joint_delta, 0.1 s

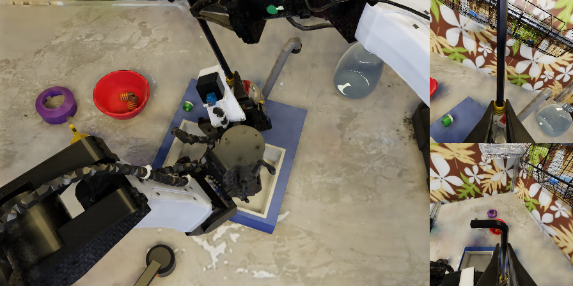R joints 24 112 110 -34 -40 -26, 438 17 285, 28 84 -47, 95 -32 1, 11. L joints -54 128 67 64 -59 -20, 421 -28 144, 100 6 2, 5 -93 37, 18. Camera 4 0 696, 48 0 -88, 0 -100 0

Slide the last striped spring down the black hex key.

R497492472518497498489 L500500500501500500499
